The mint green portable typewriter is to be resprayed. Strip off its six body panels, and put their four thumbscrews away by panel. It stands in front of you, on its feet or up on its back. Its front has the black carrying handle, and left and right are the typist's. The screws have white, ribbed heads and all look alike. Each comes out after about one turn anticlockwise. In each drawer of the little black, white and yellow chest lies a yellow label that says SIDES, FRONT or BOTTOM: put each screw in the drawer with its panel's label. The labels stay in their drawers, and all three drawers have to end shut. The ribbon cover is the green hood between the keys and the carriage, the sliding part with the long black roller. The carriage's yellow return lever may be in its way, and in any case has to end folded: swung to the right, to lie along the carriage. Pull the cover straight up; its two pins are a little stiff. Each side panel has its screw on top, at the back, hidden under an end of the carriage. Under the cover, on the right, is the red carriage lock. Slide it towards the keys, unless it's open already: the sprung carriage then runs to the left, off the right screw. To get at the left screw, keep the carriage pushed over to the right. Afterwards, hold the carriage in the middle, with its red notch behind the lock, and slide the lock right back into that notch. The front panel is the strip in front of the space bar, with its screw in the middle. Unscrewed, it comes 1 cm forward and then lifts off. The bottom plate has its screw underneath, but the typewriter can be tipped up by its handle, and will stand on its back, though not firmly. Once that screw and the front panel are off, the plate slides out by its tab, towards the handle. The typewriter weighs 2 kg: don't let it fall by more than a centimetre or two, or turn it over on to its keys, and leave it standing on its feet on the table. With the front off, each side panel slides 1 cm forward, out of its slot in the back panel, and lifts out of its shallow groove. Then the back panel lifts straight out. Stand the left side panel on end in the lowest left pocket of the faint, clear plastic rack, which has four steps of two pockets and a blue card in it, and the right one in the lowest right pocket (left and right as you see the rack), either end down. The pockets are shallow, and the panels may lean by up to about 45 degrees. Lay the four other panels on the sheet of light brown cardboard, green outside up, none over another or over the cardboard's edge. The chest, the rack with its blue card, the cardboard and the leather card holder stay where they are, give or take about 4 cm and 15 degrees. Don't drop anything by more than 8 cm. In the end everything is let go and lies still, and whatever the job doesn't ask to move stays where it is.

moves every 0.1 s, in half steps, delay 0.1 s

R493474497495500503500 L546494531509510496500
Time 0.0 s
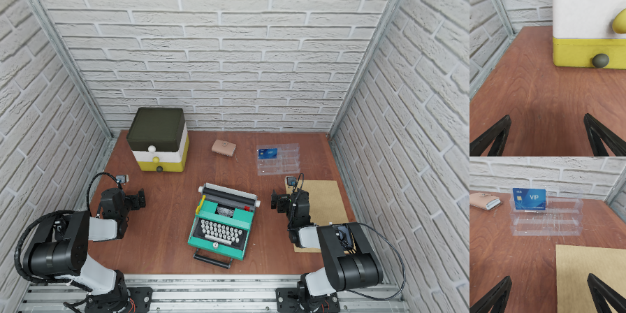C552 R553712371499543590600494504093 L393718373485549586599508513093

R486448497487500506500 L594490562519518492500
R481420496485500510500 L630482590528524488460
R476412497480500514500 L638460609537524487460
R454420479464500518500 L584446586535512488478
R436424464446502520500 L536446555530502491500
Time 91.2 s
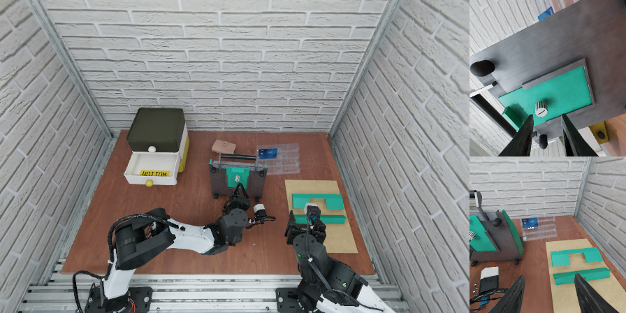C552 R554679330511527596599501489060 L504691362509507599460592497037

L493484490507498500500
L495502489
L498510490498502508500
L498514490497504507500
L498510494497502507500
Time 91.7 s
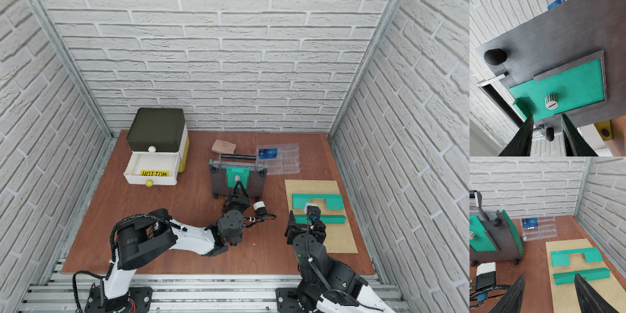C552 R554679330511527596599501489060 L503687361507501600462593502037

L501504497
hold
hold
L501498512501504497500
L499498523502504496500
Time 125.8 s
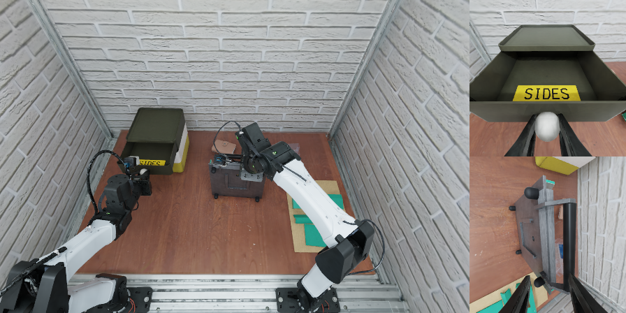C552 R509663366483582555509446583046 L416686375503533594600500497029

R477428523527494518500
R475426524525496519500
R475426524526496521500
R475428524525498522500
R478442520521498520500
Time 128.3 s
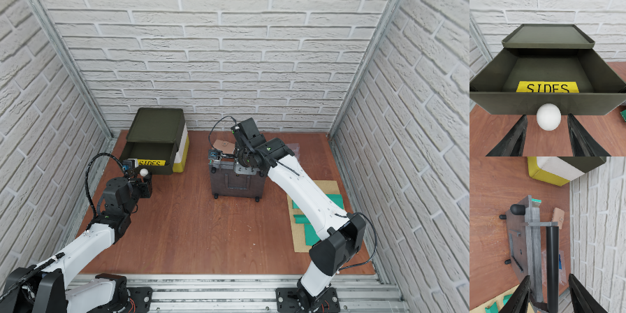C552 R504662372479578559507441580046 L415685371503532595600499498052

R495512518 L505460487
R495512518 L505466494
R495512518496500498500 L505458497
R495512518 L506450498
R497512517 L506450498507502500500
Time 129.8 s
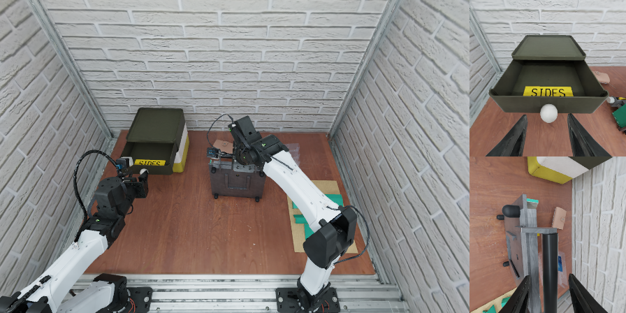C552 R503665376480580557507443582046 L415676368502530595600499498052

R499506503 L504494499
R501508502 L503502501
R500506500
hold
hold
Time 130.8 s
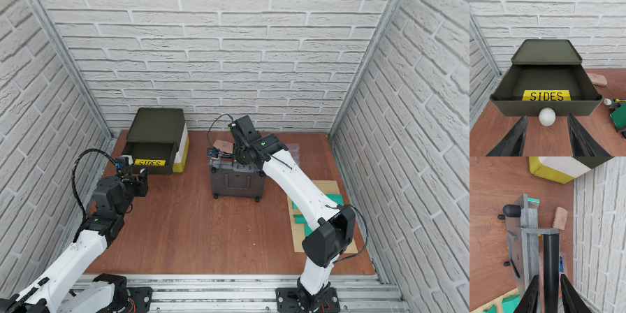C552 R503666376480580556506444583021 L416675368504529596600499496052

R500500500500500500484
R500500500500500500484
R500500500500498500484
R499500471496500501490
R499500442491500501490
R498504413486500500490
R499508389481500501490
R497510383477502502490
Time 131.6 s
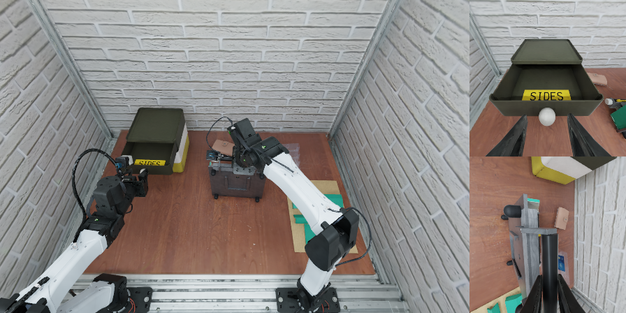C552 R502666371480581555507445583017 L416675368504529596600499496052

R497518383477502502490
R498524385475502503490
R498530385477502502490
R499526411478502500490
R498532416478502500490
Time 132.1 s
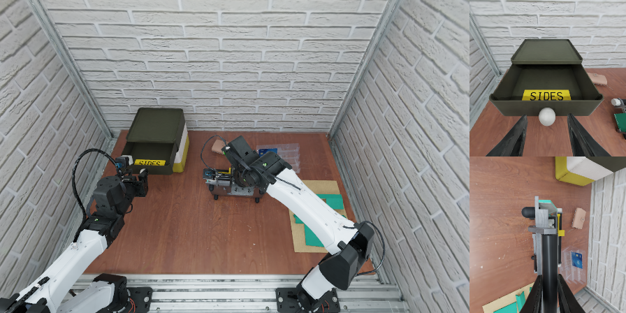C552 R501668352479586547507453588017 L416675368504529596600499496052

R498536416480502502490
R497544405478502500490
R498538423481502501490
R498542431481502501490
R498546433484502501490
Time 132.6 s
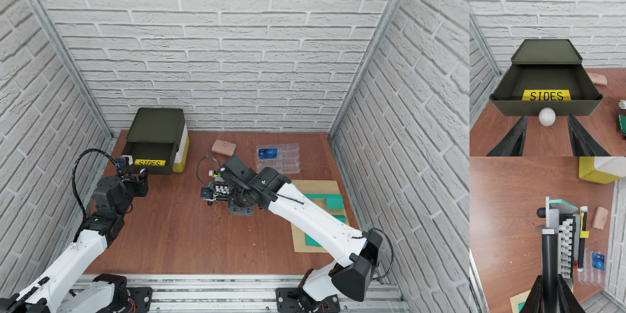C552 R500674337478590537507463593017 L416675368504529596600499496052

R496554425484502501490
R498540448488502501490
R495540457493504500490
R496542459496504501490
R496556449494502502490
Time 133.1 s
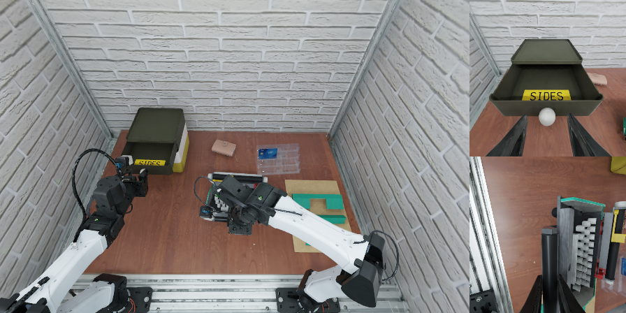C552 R499684323478594524507477597017 L416675368504529596600499496052

R496538466
R495538472499504503490
R495540475499504503490
R493554466496504505490
R494536477499504506490
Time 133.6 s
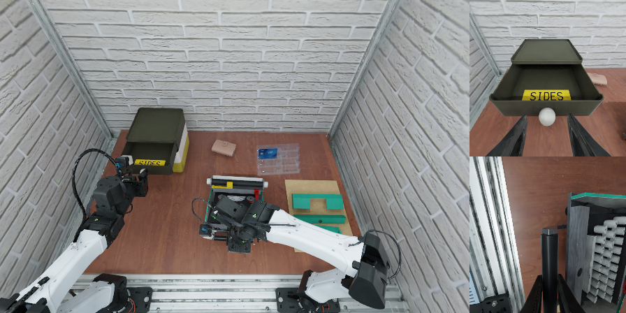C552 R499696312479597515506486599017 L416675368504529596600499496052

R492538481500504507490
R492542481500504507490
R492552478497504507490
R492552481496504508490
R490546485496506508490
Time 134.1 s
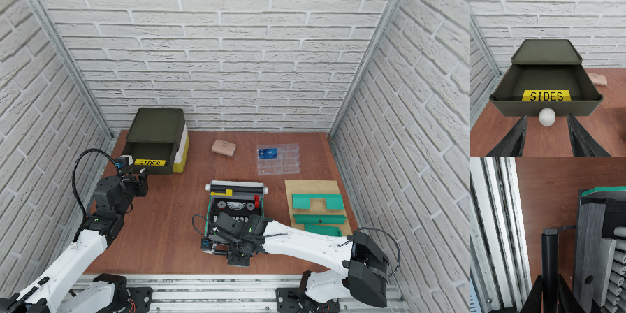C552 R499709306479597508505493600017 L416675368504529596600499496052

R486542487496506508490
R485536493496508508490
R485528496496508508490
R486520497497508507490
R486514500497508507490
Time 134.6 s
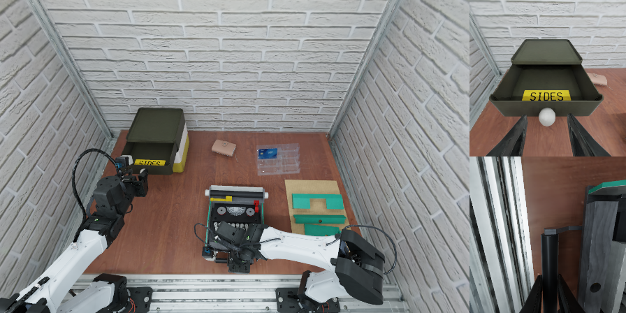C552 R499719303479598504505497600017 L416675368504529596600499496052

R487506502500508507490
R487504502500508507490
R487504502499508506490
R487506502497508507490
R487508502497508507490
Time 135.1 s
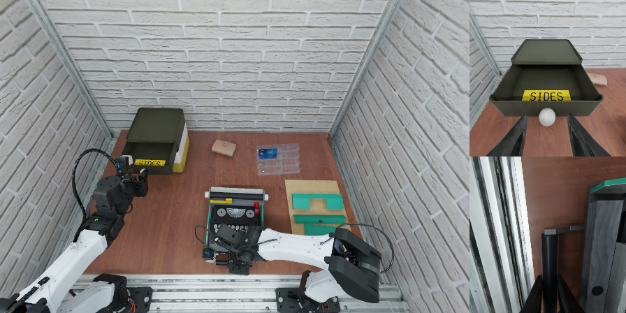C552 R499722302479598502505499600017 L416675368504529596600499496052

R488506501499506506490
R488504501500506507490
R488504501499506506490
R490504502499508506490
R490504502499506506490
R490502502500506507490
R490504502499506506490
R490504502499506506490
R490504502499506506490
R488504501499506506490
R488504501499506506490
R488504501499506506490
R490504502499506506490
R490504502499506506490
R490504502499506506524 L519500496500524500500
R488504501499506506524 L539500493499550503500
R498470504505508521520 L555500488499570503500
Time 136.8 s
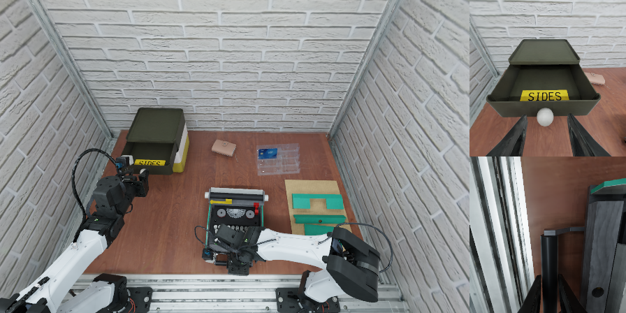C552 R498723302477597502506499600029 L417675368508529595600499492052

R518438505512510531500 L569500484498584504500
R538422530508536526500 L583500479498594504478
R544422560503564518500 L588504473496598505478
R557446582488590501500 L588508466496598505489
R567456590480604492500 L588508461498598504500
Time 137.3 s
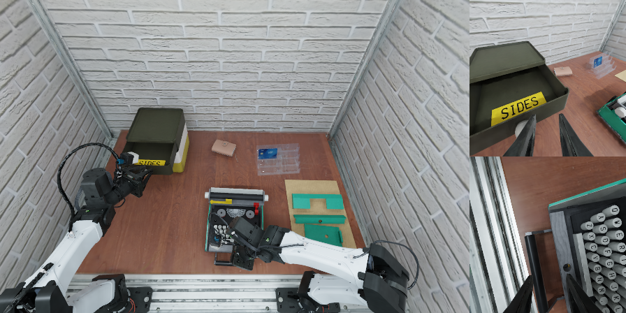C552 R500712309461591514528498596040 L426674369548529582586500449031

R569452596477612492491 L582510457497598502500
R572452596477616492491 L577510454496598501500
R577454593476616490494 L572510450493596500500
R579454589474618491500 L568512443493594500500
R578454587474618491500 L560514439491582497500
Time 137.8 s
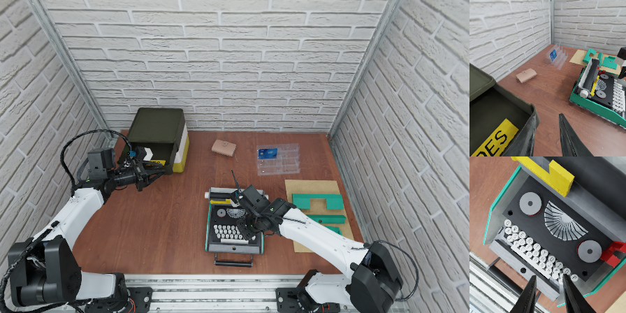C552 R510703331474593525584510553031 L438673369583533545546505411031

R578454585474620491500 L554514434487570495500
R562470547480584489500 L548514428484560494500
R547484511485550489500 L541506433484554494500
R535496483489522488500 L529502441484538491500
R526494482492508488500 L520500445482524491500
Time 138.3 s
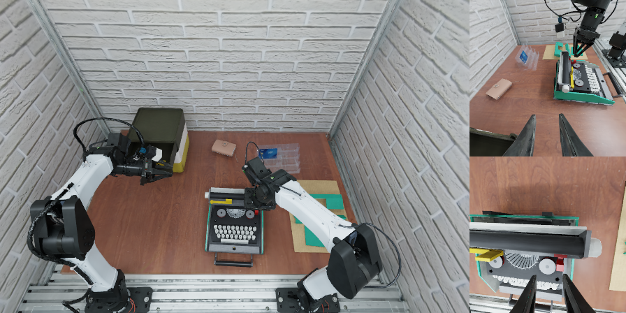C552 R518697346487596525599514498031 L446675367592537511509508401031

R521492488496504488500 L514496449480512489500
R520492491498502490500 L513490462483508490500
R515492494499500491500 L511490470483504490500
R511494495500500493500 L511490473483504490500
R505496497 L508492477484502491500
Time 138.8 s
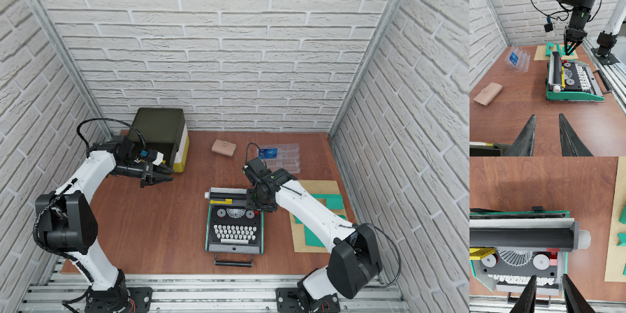C552 R521696344492597522599510495031 L447675363593536504502506400031

L506496481485502493500
L504498488489500495500
L503502493492500498500
L501504497
L499506498
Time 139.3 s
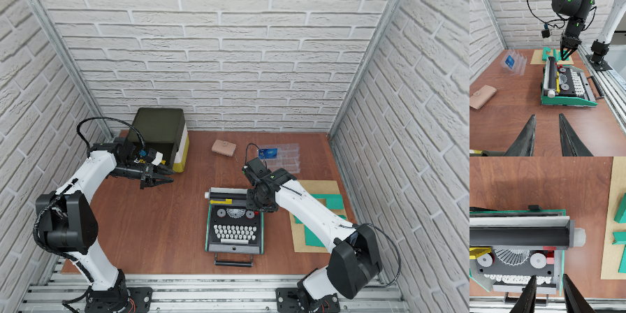C552 R521696344494597522600508495031 L448674360594533501501501400031

L498506501
L498506501
L498504501
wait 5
R499516503493498497500
R499532503489498495500
R499542503484498491500
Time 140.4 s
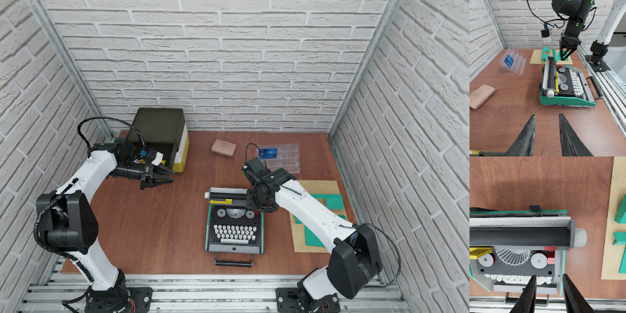C552 R521696344494597522600508495031 L448674360595533501501500400031

R502538499485498493500
R503532498488498494500
R504526499489498495500
R504528499489498495500
R504532499488498494500
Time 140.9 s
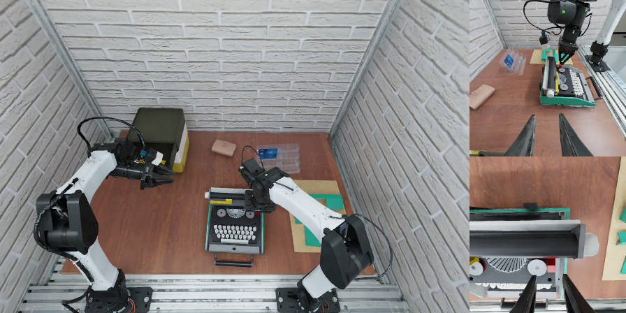C552 R521702344497599517600504494031 L448674360594533501501499400031

R503530498489498495500
R503524498489498495500
R504522499491498497500
R503522498489498495500
R505520497491498497500
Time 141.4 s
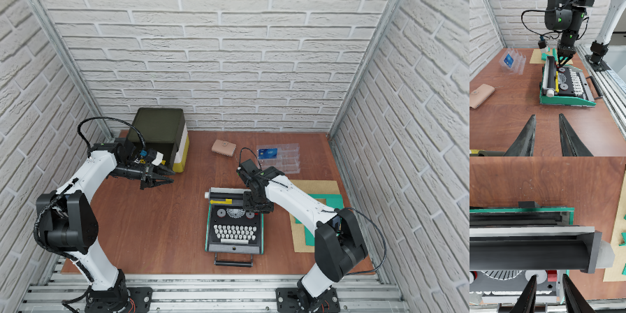C552 R521705345500599513600501494031 L448674360594533501501499400031

R505516497493498497500
R505512494493498497500
R505512494493498497500
R505512494493498497500
R508512494493498497500
R505510494494498499500
R505508494
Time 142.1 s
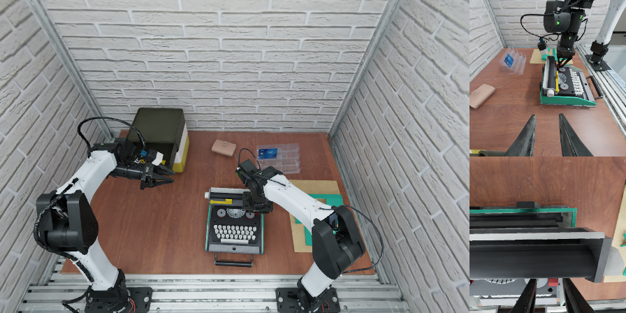C552 R520706345501599512600500495031 L448674360594533501501500400031

R504506495
R504506495
R504506495
R502506496
R502504496
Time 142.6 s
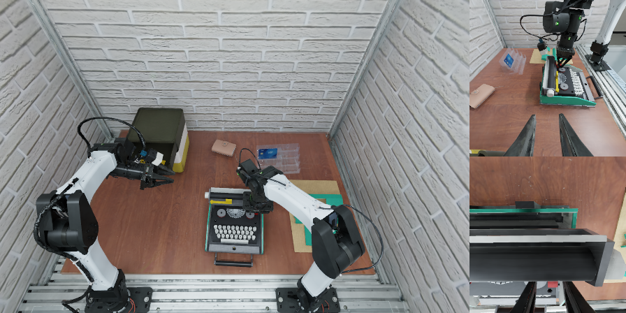C552 R521707345500599511600500495031 L448674360594533501501500400031

R502504496
hold
hold
hold
hold
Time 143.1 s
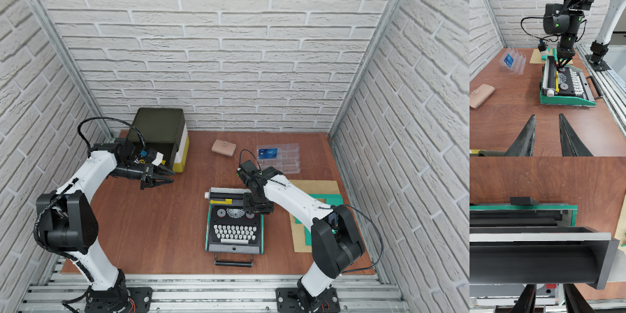C552 R521708344501600510600500495031 L448674360594533501501500400031

hold
R500498500500500500477
R500498500500500500477
R498498501500500500489
hold
hold
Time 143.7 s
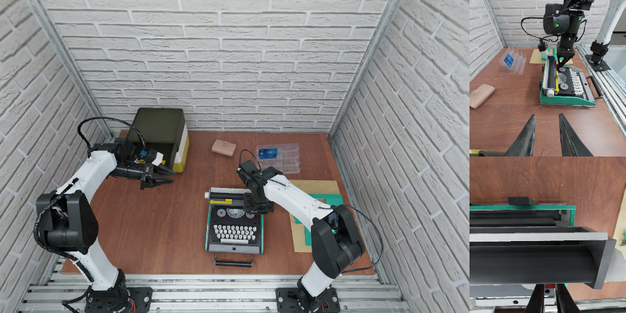C552 R521708344501600510600499495012 L448674360594533501501500400031

hold
R498498497
R498498490
R498498487
R500498483
R498498477
R499498474
R498498477
R500498483
R500498486
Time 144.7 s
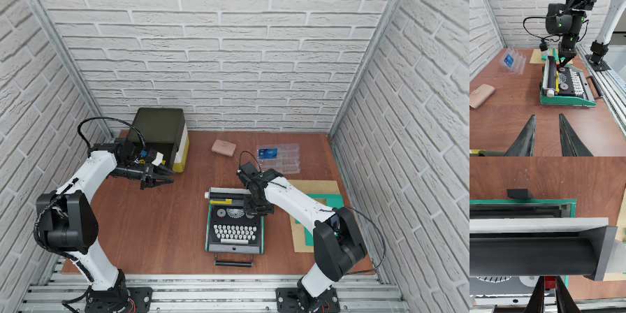C552 R521708343501599511600500495012 L448674360594533501501500400031

R500498486
R500498486
R499498488
R500498493
R499498496
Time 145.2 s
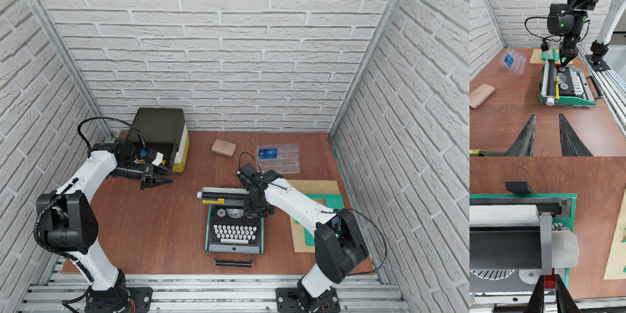C552 R521708342501599511600500495012 L448674360594533501501500400031

hold
hold
hold
hold
hold
